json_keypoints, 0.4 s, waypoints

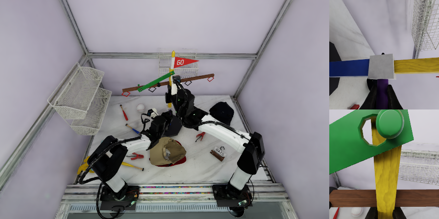R 436 29 394, 97 25 -2, 25 -97 1, 18. L 398 27 207, 89 -42 -18, 7 -25 97, 16. Camera -130 74 885, 64 -2 -77, -1 -100 1
{"right": {"points": [319.3, -0.6, 396.3, 430.8, 47.8, 394.2, 440.3, 11.0, 394.4]}, "left": {"points": [291.7, 77.5, 228.3, 399.7, 22.4, 224.5, 397.2, 31.4, 190.1]}}

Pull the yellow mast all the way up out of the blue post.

{"right": {"points": [315.4, 1.1, 384.1, 423.5, 62.3, 384.4, 439.6, 0.6, 384.2]}, "left": {"points": [289.5, 81.1, 226.1, 398.5, 23.6, 233.2, 394.5, 38.3, 177.4]}}
